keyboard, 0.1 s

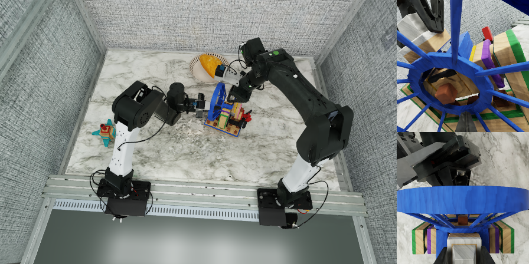R 124 663 494, -42 90 15, 38 2 93, 30. L 85 752 501, 99 3 -10, -10 51 -86, 0. Camera 865, 0 89 46, 100 0 0

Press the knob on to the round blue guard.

R> f1 x30
